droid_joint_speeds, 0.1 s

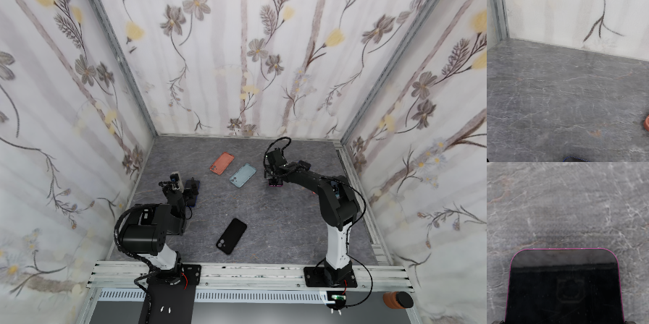R joints 28 118 83 -21 20 22, 473 -119 53, 60 -6 -80, -3 -100 6, 71. L joints 1 93 12 67 -8 -7, 367 331 96, 96 15 -22, 17 -98 8, 95. Camera -109 72 891, 60 -3 -80, 1 -100 4

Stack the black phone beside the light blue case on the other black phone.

[-0.46, 0.10, 0.13, -0.09, 0.17, 0.20, 0.32, 0.00, 0.00, 0.00, 0.00, 0.00, 0.00, 0.00]
